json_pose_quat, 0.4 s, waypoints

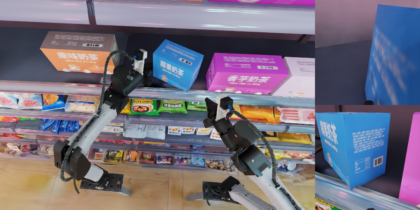R 276 -141 324, 90 43 -3, 43 -90 1, 0. L 444 79 323, 80 -60 -2, -59 -80 13, 0. Camera -81 27 894, 49 3 -87, 8 -100 1
{"right": {"position": [0.276, -0.141, 0.324], "rotation": [0.150, -0.699, -0.160, -0.680], "gripper": 0.000}, "left": {"position": [0.444, 0.079, 0.323], "rotation": [0.264, 0.691, -0.180, 0.649], "gripper": 0.000}}

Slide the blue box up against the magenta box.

{"right": {"rotation": [0.156, -0.697, -0.162, -0.681]}, "left": {"position": [0.468, 0.063, 0.322], "rotation": [0.276, 0.686, -0.190, 0.646]}}
